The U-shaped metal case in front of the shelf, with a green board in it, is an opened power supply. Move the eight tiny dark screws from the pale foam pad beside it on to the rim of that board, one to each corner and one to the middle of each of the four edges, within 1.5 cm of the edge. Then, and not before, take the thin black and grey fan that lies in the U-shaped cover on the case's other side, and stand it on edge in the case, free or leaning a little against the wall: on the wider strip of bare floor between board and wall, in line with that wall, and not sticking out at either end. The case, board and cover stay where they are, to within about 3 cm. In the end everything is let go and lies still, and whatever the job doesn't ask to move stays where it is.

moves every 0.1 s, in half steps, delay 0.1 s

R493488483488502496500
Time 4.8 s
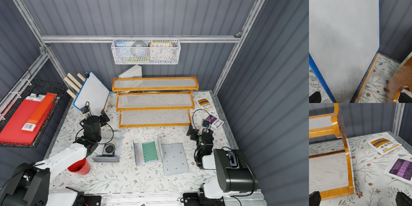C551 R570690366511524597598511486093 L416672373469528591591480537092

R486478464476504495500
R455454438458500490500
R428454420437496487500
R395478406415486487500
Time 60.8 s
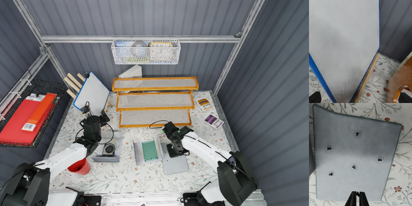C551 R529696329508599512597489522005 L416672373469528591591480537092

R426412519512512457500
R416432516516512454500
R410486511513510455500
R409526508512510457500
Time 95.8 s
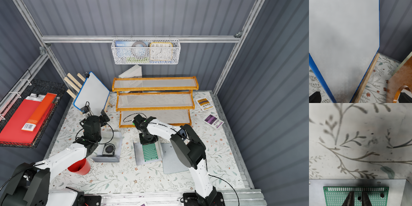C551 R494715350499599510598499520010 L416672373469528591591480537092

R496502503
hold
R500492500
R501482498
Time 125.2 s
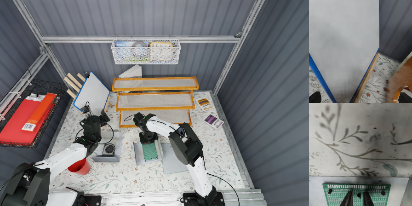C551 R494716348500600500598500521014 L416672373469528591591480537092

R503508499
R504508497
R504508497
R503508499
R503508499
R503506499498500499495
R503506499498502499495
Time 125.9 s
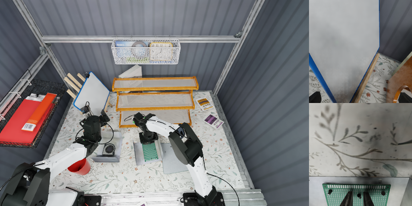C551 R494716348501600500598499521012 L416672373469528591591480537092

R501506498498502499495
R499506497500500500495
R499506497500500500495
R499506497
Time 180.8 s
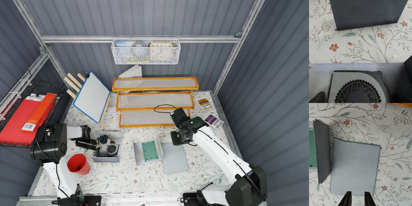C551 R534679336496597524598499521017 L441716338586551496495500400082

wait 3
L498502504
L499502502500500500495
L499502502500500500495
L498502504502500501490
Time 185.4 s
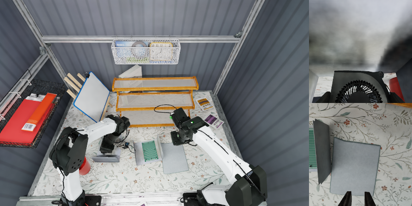C551 R534679336496597524598499521017 L428708339449586494498492400069

L499496502
hold
hold
hold
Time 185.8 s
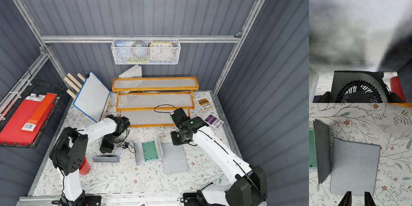C551 R534679336496597524598499521017 L428708339449586495498493400069

L502502501
L500508500504500497500
L500512500
L500516500504500496500
L499520497
L499520497506500496500
L500516500
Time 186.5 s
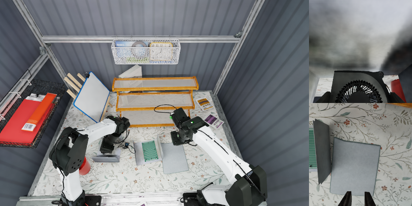C551 R534679336496597524598499521017 L428710339449586496498494400069

L500510500
L502506501
L500504500
L499504497
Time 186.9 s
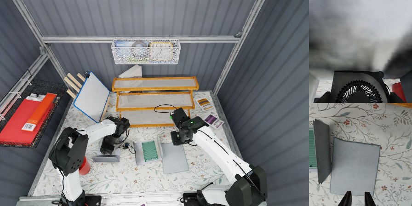C551 R534679336496597524598499521017 L428711339450587497498496400069

L499504497
L499504497
hold
hold
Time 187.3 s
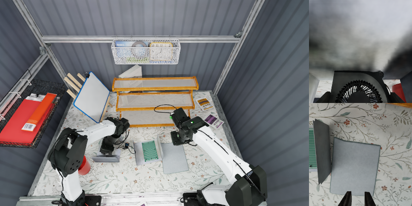C551 R534679336496597524598499521017 L428711339451587498498497400069

hold
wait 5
L500502500498500499520
L500502500498500499520
L500502500498500499512
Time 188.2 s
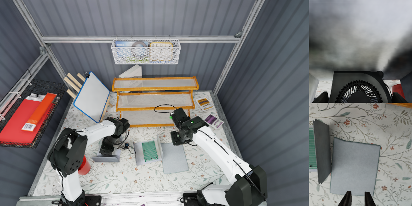C551 R534679336496597524598499521017 L428711339450587498498497400087

hold
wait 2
L511502496495500488500
L518504491491498478500
L521502490494500463500
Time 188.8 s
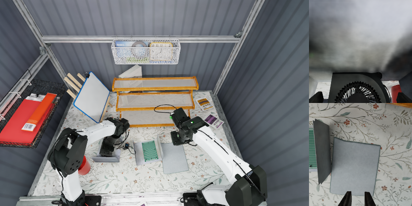C551 R534679336496597524598499521017 L429712337455589495498494400088

L519496494496498454500
L514486498500500451500
L515482505503502448500
L512486508505504453500
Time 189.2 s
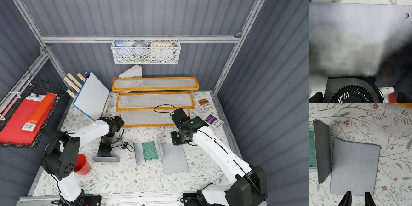C551 R534679336496597524598499521017 L429711337473596494500494400088

L507488508505506458500
L503488513506506470500
L498488513507506477500
L494488513507506486500
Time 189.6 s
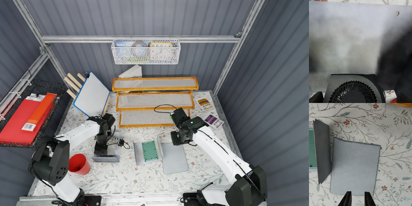C551 R534679336496597524598499521017 L428710338489599495499495400088

L491490509508504493500
L496490509506504496500
L499492506506504496500
L501492507505502498500
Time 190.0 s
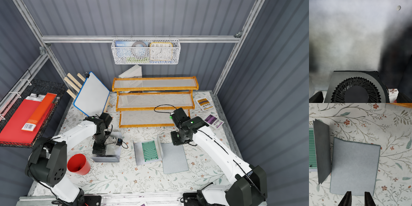C551 R534679336496597524598499521017 L427710338490599496498496400088

L501492507505502498500
L501492507
L499492506
L499494506
L500496504
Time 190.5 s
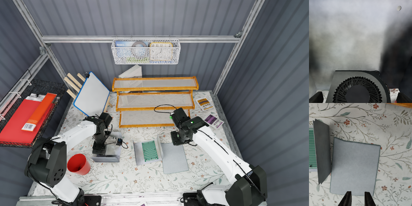C551 R534679336496597524598499521017 L428709339490600498497498400088

hold
hold
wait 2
L500500500498500499495
L500500500498500499495
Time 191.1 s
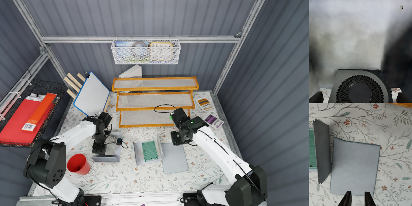C551 R534679336496597524598499521017 L427709339491600499497499400086

L500500500500500500490
L501500498500500500490
L501500498500500500490
L501500498498500499490
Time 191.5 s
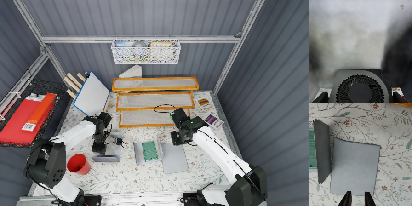C551 R534679336496597524598499521017 L427709339491600499497499400072

L501500498500500500490
L502500501501500498490
L502500501501500498495
L502500501501500498495
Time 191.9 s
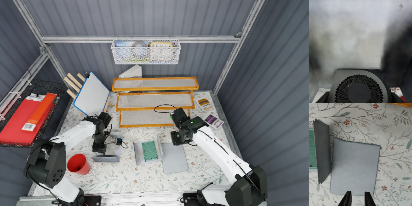C551 R534679336496597524598499521017 L427709339491600498497498400069

L521482497499496493495
L541464494498492486505
L572424489499488479500
L594388491500484478500
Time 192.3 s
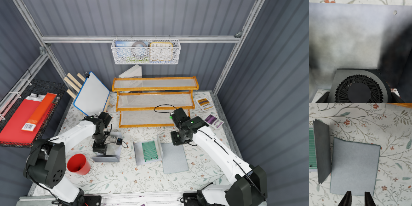C551 R534679336496597524598499521017 L431706338495600497499497400069

L606364488500480478500
L603360477495476478500
L603376468493472483500
L604390467490470488500
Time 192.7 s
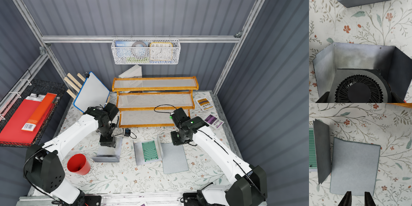C551 R534679336496597524598499521017 L449684339508600503504503400069

L616424468493468496500
L626456475491464505500
L624516479492464512500
L618556487494464517500
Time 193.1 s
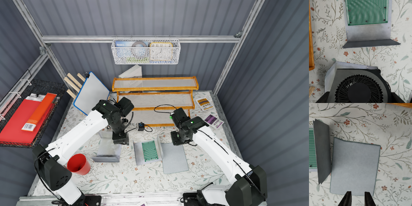C551 R534679336496597524598499521017 L473675334510600502514500401069

L573602496497470525500
L543626508499478529500
L516624512501484525500
L505618513501488521500
